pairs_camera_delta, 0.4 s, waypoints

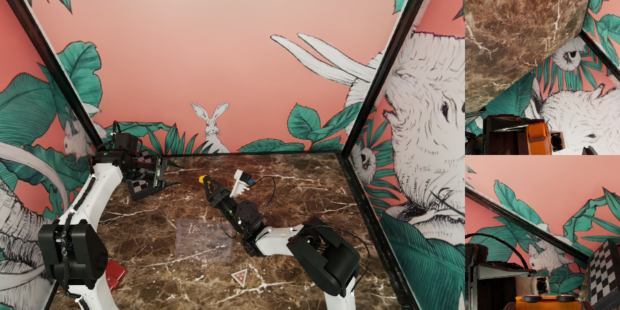R -76 87 809, -61 -69 39, 27 28 92, 42. L -179 67 822, 83 16 54, 10 -99 13, 45. Camera 893, -2 -69 -73

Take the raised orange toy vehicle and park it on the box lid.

R: position x=+0 y=+1 z=+0 rotation rx=+0.0 ry=+0.0 rz=+0.2 grip=-10 | L: position x=+21 y=+4 z=-24 rotation rx=-7.0 ry=+6.9 rz=-2.5 grip=+1
